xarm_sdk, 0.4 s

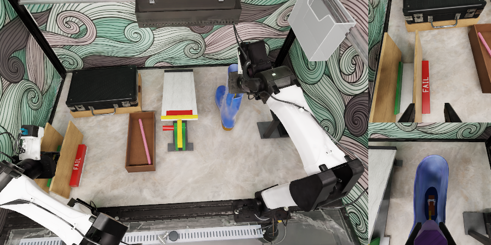R 368 -230 297, 68 -2 -73, -1 -100 2, 20. L 160 373 236, 71 -1 -71, -5 -100 -3, 32. Camera -124 -23 853, 52 -2 -85, -5 -100 -1
right.set_servo_cartesian([368.2, -230.4, 297.1, 178.6, -42.7, 0.6])
right.set_gripper_position(180)
left.set_servo_cartesian([159.8, 373.1, 236.1, -177.9, -45.1, -4.1])
left.set_gripper_position(294)

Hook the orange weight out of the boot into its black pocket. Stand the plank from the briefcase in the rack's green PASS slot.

right.set_servo_cartesian([366.1, -233.8, 300.8, 179.4, -43.8, -0.9])
right.set_gripper_position(0)
left.set_servo_cartesian([164.8, 362.8, 258.8, -179.7, -47.1, -1.3])
